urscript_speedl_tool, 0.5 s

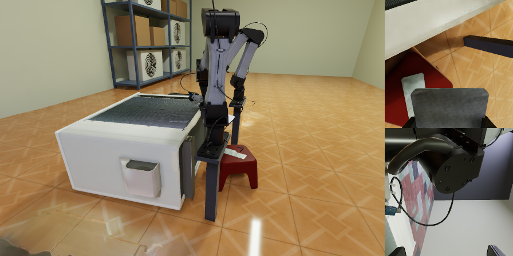R 35 129 1030, -33 0 -94, 0 -100 0, 72. L 100 308 940, 23 84 48, 48 -53 70, 55. Camera 664, 0 39 92, 100 0 0

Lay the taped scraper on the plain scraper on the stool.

speedl(in_tool([-0.001, 0.000, 0.001, 0.00, 0.00, 0.00]), a=5) # right
rq_move(56) # right
speedl(in_tool([-0.079, -0.027, 0.077, 0.46, -0.09, 0.05]), a=5) # left
rq_move(134) # left
